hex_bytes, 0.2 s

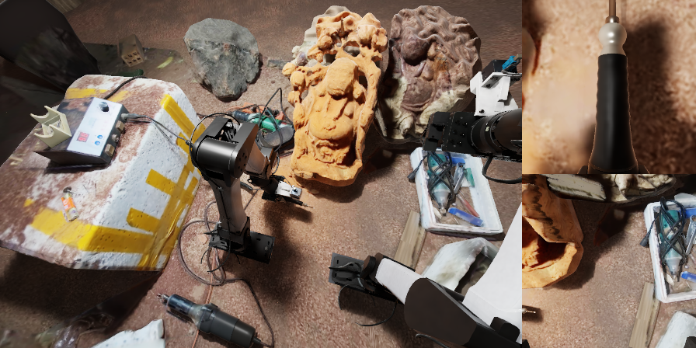R 323 397 234, 12 88 46, 97 0 -26, 95. L -22 797 266, 44 88 -16, -40 4 -91, 29. Camera 860, -13 90 42, 99 14 0

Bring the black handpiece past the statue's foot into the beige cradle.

80080080080080080000098A7987F988A7F673FFFF
